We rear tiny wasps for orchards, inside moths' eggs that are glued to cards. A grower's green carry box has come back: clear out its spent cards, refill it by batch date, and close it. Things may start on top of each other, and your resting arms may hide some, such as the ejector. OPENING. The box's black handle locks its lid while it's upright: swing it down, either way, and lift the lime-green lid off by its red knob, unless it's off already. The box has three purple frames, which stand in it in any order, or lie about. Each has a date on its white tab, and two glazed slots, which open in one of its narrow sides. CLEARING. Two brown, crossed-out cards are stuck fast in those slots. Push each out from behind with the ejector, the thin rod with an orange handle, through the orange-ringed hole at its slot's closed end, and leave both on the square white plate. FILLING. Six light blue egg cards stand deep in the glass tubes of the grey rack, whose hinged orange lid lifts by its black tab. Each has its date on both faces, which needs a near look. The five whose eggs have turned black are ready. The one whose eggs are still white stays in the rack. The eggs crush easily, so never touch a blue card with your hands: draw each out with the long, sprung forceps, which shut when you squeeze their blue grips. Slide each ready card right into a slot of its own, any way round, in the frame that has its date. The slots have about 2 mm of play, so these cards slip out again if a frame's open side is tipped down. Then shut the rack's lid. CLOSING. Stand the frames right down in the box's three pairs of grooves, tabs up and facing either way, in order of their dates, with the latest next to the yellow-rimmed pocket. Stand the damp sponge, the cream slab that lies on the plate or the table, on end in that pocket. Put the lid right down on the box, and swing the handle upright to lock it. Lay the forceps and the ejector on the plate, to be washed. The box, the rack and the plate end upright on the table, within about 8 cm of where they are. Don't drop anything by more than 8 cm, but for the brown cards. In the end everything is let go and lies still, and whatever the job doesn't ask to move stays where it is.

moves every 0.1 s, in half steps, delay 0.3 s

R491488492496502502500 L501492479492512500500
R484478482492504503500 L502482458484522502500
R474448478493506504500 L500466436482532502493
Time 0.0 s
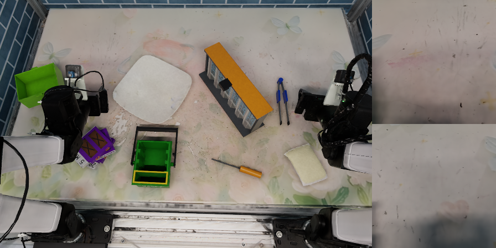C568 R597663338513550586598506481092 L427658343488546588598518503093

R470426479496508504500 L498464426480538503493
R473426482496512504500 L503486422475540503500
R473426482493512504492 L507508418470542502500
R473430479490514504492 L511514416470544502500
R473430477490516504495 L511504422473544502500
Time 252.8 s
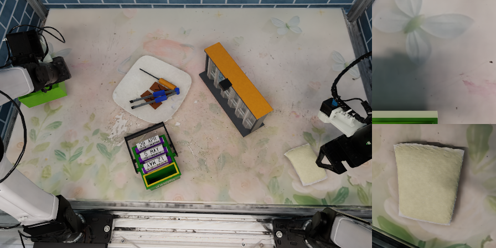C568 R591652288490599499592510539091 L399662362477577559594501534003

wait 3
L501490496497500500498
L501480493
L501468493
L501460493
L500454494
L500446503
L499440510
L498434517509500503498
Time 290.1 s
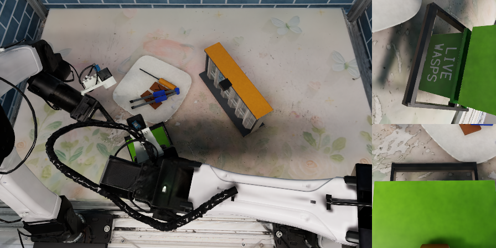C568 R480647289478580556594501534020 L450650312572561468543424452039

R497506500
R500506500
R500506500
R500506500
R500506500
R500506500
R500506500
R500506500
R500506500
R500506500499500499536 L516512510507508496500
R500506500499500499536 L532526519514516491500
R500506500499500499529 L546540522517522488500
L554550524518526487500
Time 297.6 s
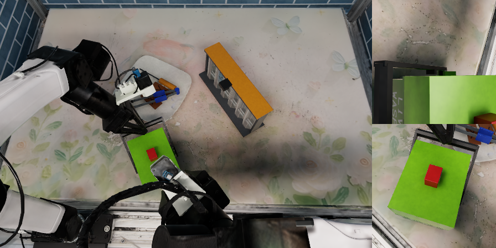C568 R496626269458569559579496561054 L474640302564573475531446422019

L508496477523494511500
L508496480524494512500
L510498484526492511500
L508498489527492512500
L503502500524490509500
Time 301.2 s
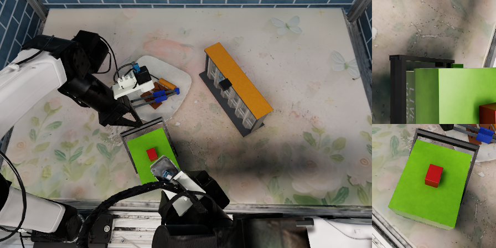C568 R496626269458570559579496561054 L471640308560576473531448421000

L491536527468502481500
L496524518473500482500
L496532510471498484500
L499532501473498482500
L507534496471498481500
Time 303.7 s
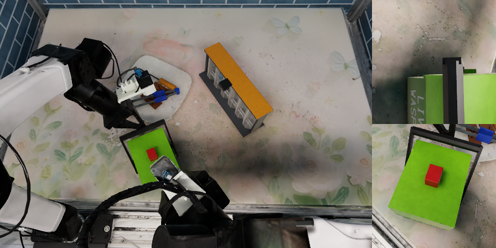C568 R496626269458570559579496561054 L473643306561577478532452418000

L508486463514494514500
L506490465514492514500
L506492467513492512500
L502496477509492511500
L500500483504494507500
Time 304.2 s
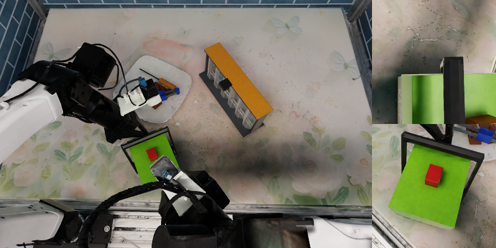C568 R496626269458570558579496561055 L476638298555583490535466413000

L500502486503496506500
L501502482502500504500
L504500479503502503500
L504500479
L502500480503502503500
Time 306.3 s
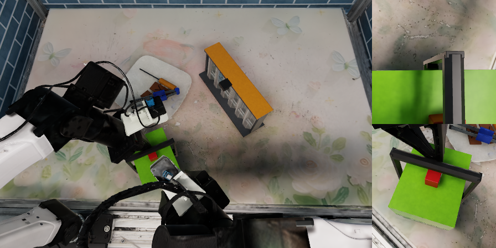C568 R496626269458570558579496561055 L478637290550586499536477409000

hold
L492492511500504500500
L482482519499508501500
L465476525494512497514
L455468532490514493514
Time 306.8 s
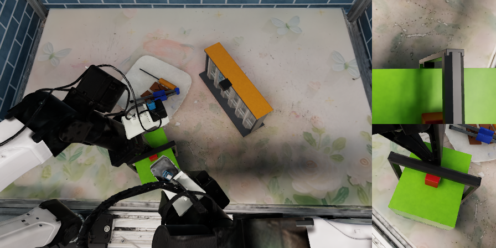C568 R496626269458570558579496561055 L478637289550587499536478409000

L441474527486516489539
L437480517483518486529
L446484507483518486516
L459486505486516486529
L470486508490512487529
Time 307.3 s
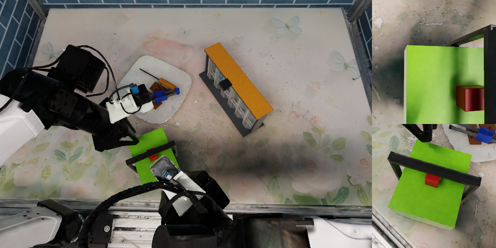C568 R496626269458570558579496561055 L467634297550586494537473411040

L478486512491506489516
L480486512493502490500
L487486510493502490500
L490488510493502490500
L493488510493502490500
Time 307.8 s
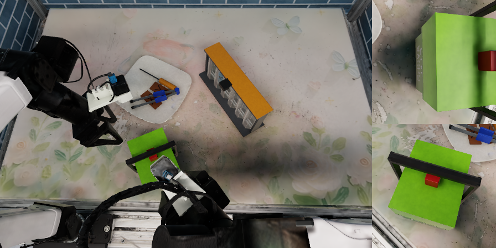C568 R496626269458570558579496561055 L459634301552585488535467412069

L493490510494500492500
L492488509494500492500
L492488509494500492500
L497488506496500490500
L503490503496502490500
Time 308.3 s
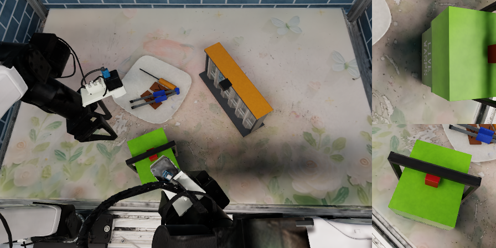C568 R496626269458570558579496561055 L456634303553584488536465413069

L506490500496502490500
L506490500496502493500
L506490500496502493500
L506490500496502493500
L504490501496502493500
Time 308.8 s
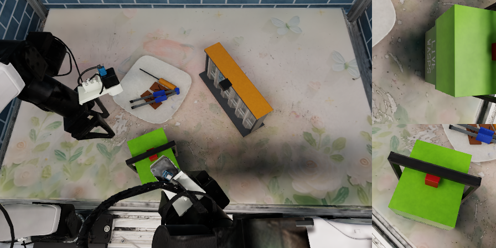C568 R496626269458570558579496561055 L455634304553584488536464414069

L503494500497500494500
L501496499
hold
hold
hold
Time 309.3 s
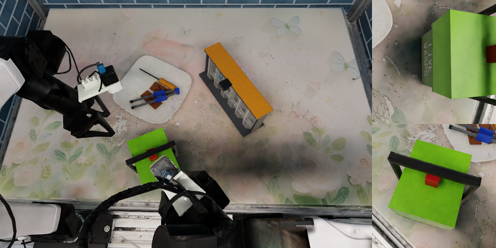C568 R496626269458570558579496561055 L455633304556582486534462414069

hold
hold
hold
hold
hold
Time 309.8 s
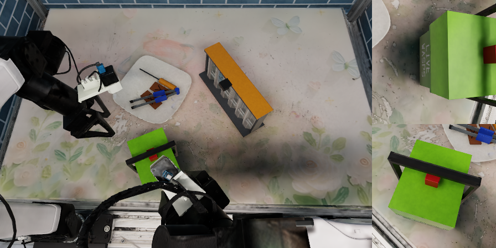C568 R496626269458570558579496561055 L455633304556581485534461414069

hold
hold
hold
hold
hold
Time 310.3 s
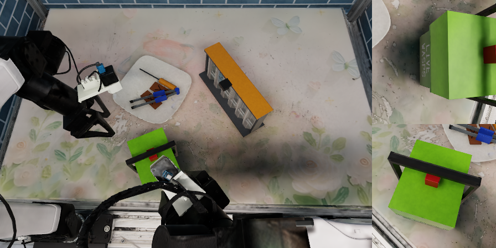C568 R496626269458570558579496561055 L455633304556581485534461414069

hold
hold
hold
hold
hold
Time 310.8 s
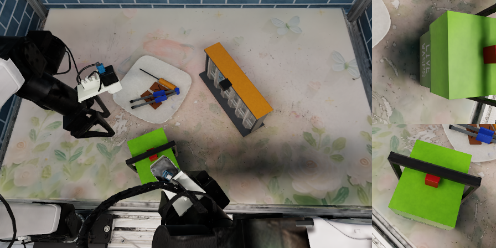C568 R496626269458570558579496561055 L455633304556581485534461414069

done
